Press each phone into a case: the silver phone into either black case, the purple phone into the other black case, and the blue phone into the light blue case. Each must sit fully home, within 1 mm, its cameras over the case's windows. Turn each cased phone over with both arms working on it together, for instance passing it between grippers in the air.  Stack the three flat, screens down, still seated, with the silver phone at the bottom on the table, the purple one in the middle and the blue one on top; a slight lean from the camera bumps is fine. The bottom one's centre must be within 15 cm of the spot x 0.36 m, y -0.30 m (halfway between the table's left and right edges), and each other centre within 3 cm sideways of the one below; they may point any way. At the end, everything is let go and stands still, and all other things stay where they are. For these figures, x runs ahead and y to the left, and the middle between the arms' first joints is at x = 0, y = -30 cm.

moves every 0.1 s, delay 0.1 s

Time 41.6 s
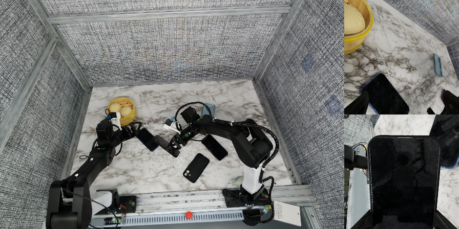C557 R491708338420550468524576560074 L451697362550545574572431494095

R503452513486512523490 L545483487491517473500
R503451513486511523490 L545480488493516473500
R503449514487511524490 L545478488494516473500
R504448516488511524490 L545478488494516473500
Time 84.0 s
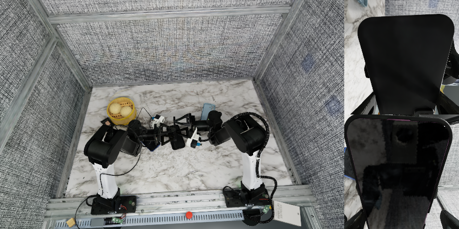C557 R501695359400500498500400507094 L499697350600501505501400507074

R541509478490507491500 L490501503501497505490
R531510472489505490500 L488500502501498506490
R524513467488506489500 L491499503502498510490
R521523463484507488500 L495503502502499514490
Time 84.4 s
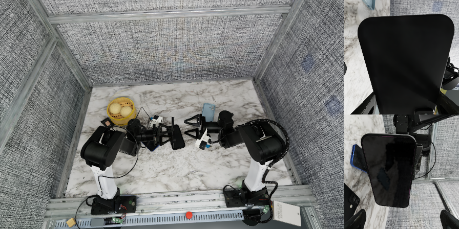C557 R512691355400506506495401509094 L497698351599507507507401509074

R521530464482508488500 L498506502500500516490
R514526476462509494500 L501508504500500519490
R508524489442510500500 L502511503499500523490
R505524494424512505500 L502514501498500526490
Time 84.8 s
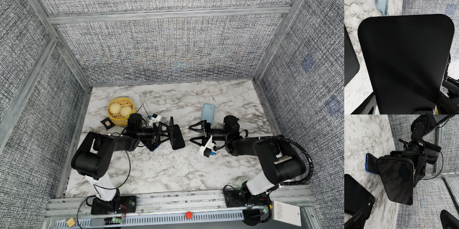C557 R517693347402515512490406531094 L496700353596525510524403510074

R504521494416513508500 L503514498498500527490
R504518494413514510500 L502514497497500528490
R503516494411514511500 L501513497497500528490
R509517480429515505500 L500509498497500527490
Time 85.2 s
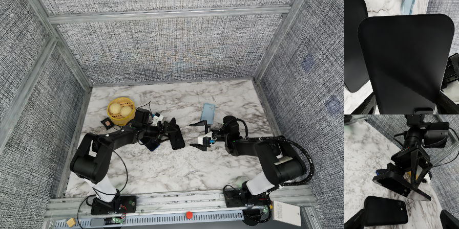C557 R517695347402517513503451587094 L498706353586550509549414514074

R515520467448515498500 L500508498498500525490
R517519462465512494500 L499508498497500521490
R518521460474512491500 L498511498496499520490
R519529459475512489500 L498513498495499520490
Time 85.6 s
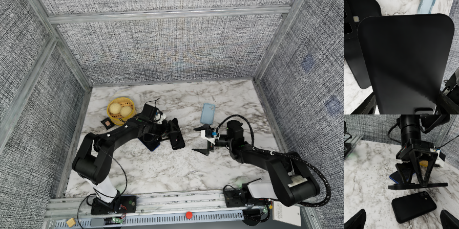C557 R522693340405523520516482597094 L499707354573568508567427515074

R518534459475511488500 L499510499496499519490
R512531470479506491500 L501508499497499521490
R507531482482503493500 L501509500497499523490
R504531488484501495500 L501510500496498526490
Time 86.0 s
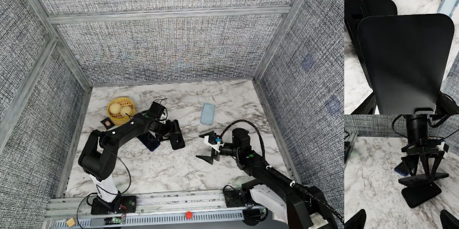C557 R526695332409531526524491597094 L500711355558582507580442517074

R503525490487500496500 L498512500495497527490
R502519490491500498500 L495513498494496529490
R501517491492499498500 L492514497494495530490
R501514492493499499500 L491513496494495531490
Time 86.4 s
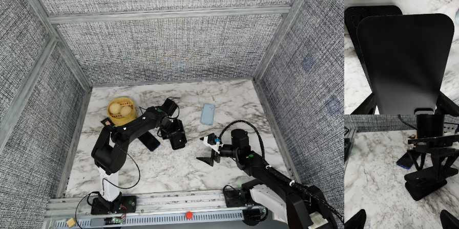C557 R527699331410536524525497597094 L503714357536593505591464518074

R500508495496499499500 L489513494494495531490
R499503496 L486512492494495526490
R499500498 L483511491494495521490
L482510490495496517490
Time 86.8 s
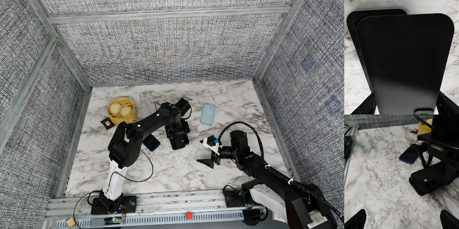C557 R527702329410538523525501597094 L505718357515599503597485521074

L485508492496496515490
L488507494496497514490
L491505493496497512490
L491502493497498509490
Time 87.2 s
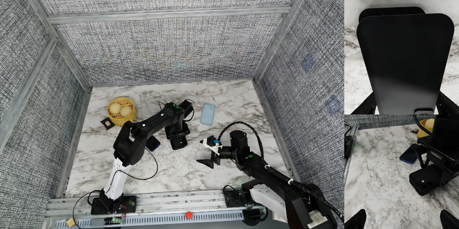C557 R527702329410538523525501597094 L503721358505600501597494522074

L489500492497498508490
L489498493497498507490
L490498493497498506490
L491498493497498505490
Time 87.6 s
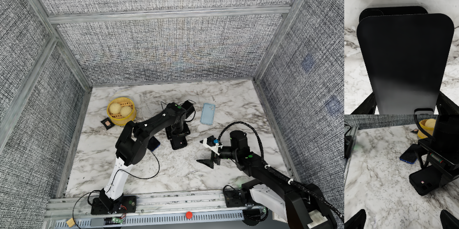C557 R527702329410538523525501597094 L503722357503600501597497523074

L492499493497499505490
L494500494497499504490
L496500496498499502490
L498501497
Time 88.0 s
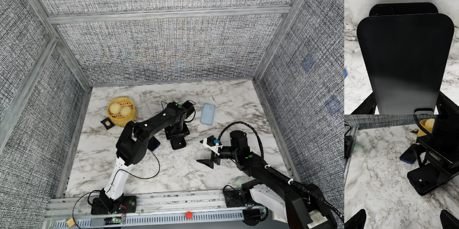C557 R527702329410538523525501597094 L501721356499600499597501524074

hold
hold
L499503503
L498505506500501500490
L498506509
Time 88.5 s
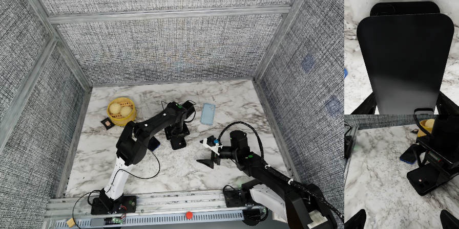C557 R527702329410538523525501597094 L501721356499600499597501525074

L499506509
L499506509
L499506508
L499505507
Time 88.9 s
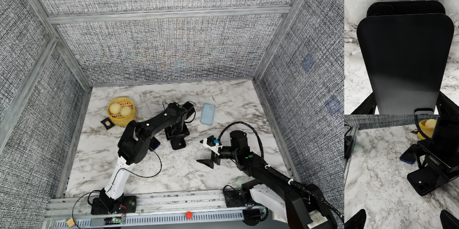C557 R527702329410538522524501597094 L501724356498600498597502524074

L499506506
L499506506
L499506505
L498506505
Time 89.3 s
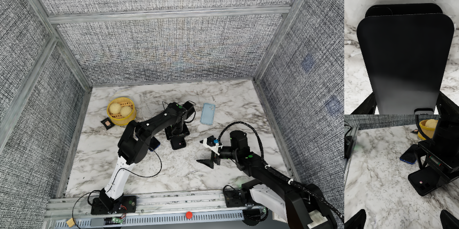C557 R527702329410538522524501597094 L501724357499600498597502524074

L498505505
L498505504
L498504504
L498504504
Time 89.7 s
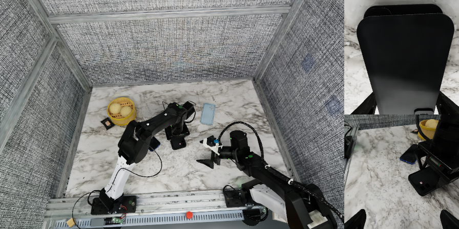C557 R527702329410538522524501597094 L501724357499600499597501524074

L498503502
L498503500
L499502499
hold
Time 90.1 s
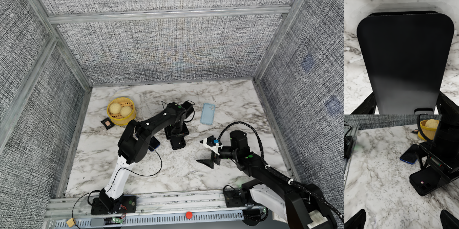C557 R527702329410538522524501597094 L501725358499600499597501524074

hold
hold
L500497499500500500521
L500494499500500500521
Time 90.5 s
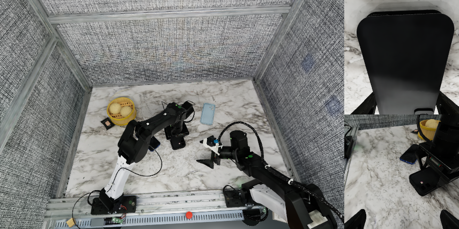C557 R527702329410538522524501597094 L501725358499600499597501524078

L500485500500500500516
L500475500
L501453500
L500436500
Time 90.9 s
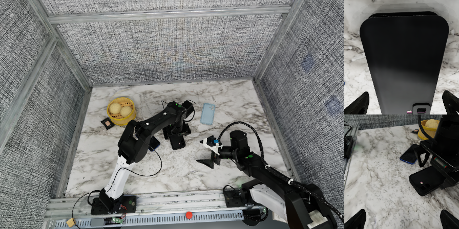C557 R527702329410538522524501597094 L501721359499600499597501524093

L498447498
L494468494
L490489489496500504500
L492494491497500503500
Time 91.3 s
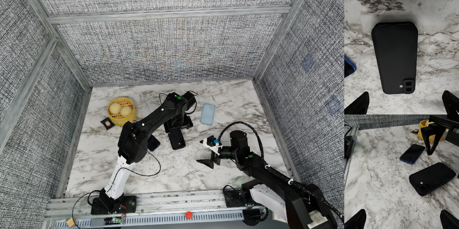C557 R527702329410538522524501597094 L502709359500600500597500523093

L496493495
L498493497
L499494498
L500494499
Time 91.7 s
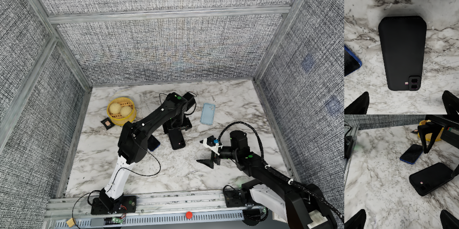C557 R527702329410538522524501597094 L501709358498600498597502523093

L501494500
L502494501
L502494501
L502494501
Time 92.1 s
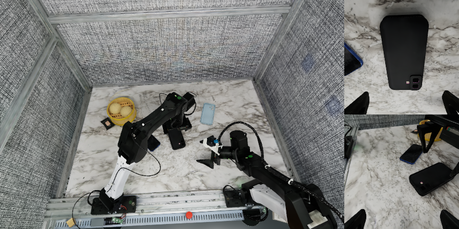C557 R527702329410538522524501597094 L501709358498600498597502523093

L501495501
L501496500
L501498500
hold
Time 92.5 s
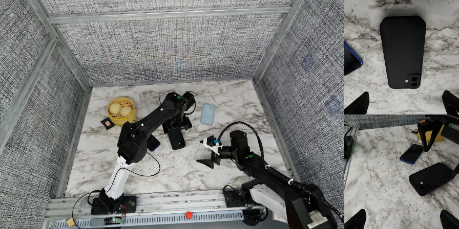C557 R527702329410538522524501597094 L501708358499600499597501523093

hold
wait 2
L493499497504503499500
L487497493508505498500
L478493489513509497500
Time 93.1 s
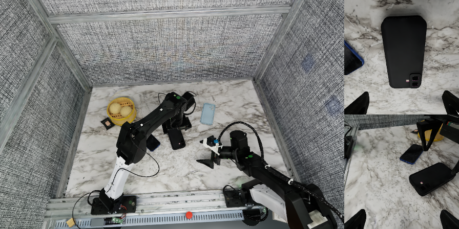C557 R527702329410538522524501597094 L498707356498600500598502522093

L477490492519512494500
L477490495523514493500
L479492497525515492500
L481493500526516492500
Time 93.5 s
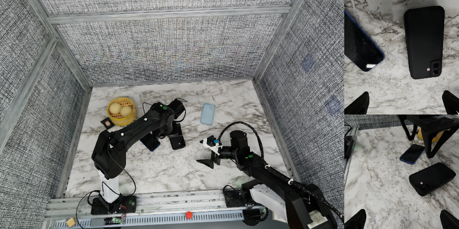C557 R527702329410538522524501597094 L487703348503599517599495511093

L482493502526516492500
R490502504498502497500 L482492502526516493500
R480504509496505494500 L482491502526516493500
R470507516493509489500 L482491503525515493500
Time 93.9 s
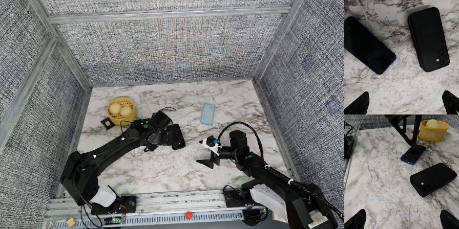C557 R524702328410540519522502598094 L478700342513592537599489493093

R466506527492514486500 L483490503524514494500
R473504531494516487500 L490492506520512495500
R474507532494518486500 L490492505519512495500
R474511530492519484500 L488492503519512495500
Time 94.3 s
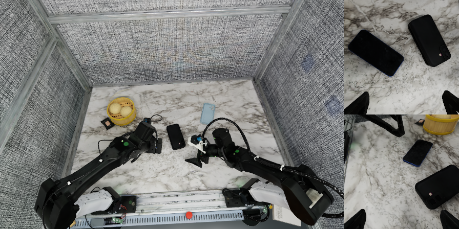C557 R512703332417551522528504596094 L470697339522583552597487479094

R477512525492517485500 L490494501516511495500
R476512526492518485500 L491491499517513495500
R476514526491519483500 L492490499518514494500
R478513523492516485500 L493493498516513495500
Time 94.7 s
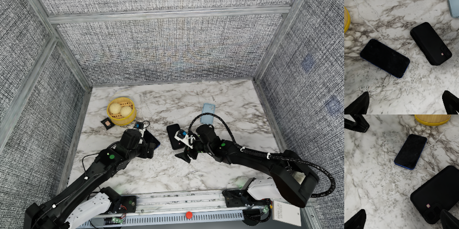C557 R500705337427563526538507592094 L462695336529573562595489470094

R477513523492516484500 L493490497517514495500
R478515522491517483500 L493488497518516495500
R479514519492515484500 L494491497516515495500
R478516518492515483500 L494491495517517495500
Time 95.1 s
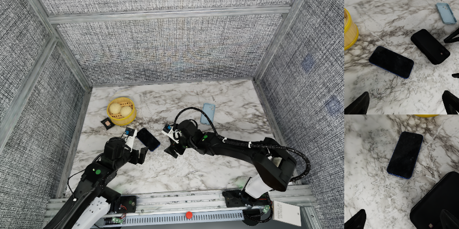C557 R488706343437573528548508588094 L454692333535561571592491462094

R480517518491516481500 L495489492518519495500
R482516517492514482500 L497489493517518496500
R482517515492514482500 L498489490517520496500
R487519512491514481500 L500491487516522496500
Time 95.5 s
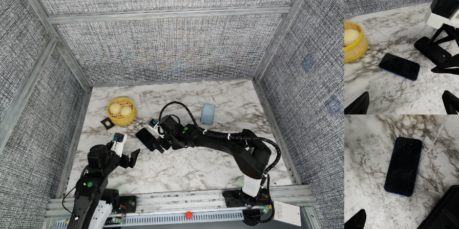C557 R478708349450582528557507582094 L448688331542549577589495454094

R486518512492513481500 L499492486515521496500
R496517506493510484500 L508493488512521497500
R503517503494509485500 L517495491509520497500
R505515503494509486500 L519496494506516497500
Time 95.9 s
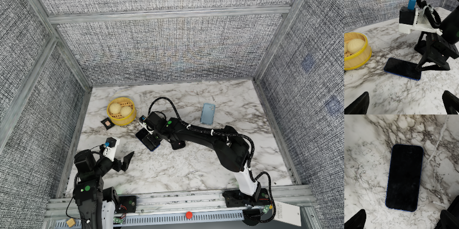C557 R470710352460588526563506577094 L444687328548541577585499447094

R499513505496508487500 L513498497504511497500
R498514504496507488500 L509500499503508498500
R502515501496506488500 L508500500502507498500
R504514500497506489500 L506500501502506498500
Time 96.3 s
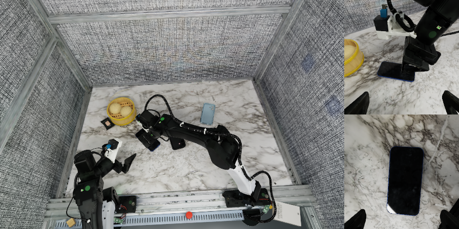C557 R465711354466591525567505574094 L447687327554539575581500441094

R505513501497505489500 L504498502502503499500
R504512501498505489500 L502497502
R503512502498505490500 L500497502
R506513500498504490500 L499497502
